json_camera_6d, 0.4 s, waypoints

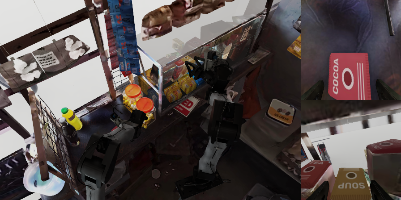R 202 -192 965, -62 -70 36, 76 -42 50, 66. L -149 167 1045, -42 13 90, 68 -61 40, 84. Camera 970, -1 -56 -83
{"right": {"position": [0.202, -0.192, 0.965], "rotation": [0.200, -0.583, -0.788, 0.755, -0.420, 0.503], "gripper": 0.066}, "left": {"position": [-0.149, 0.167, 1.045], "rotation": [-0.601, -0.782, -0.168, 0.682, -0.611, 0.403], "gripper": 0.084}}

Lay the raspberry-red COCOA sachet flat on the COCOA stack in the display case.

{"right": {"position": [0.233, -0.159, 0.941], "rotation": [0.194, -0.590, -0.784, 0.756, -0.420, 0.503], "gripper": 0.066}, "left": {"position": [-0.149, 0.171, 1.048], "rotation": [-0.607, -0.780, -0.156, 0.682, -0.611, 0.403], "gripper": 0.080}}
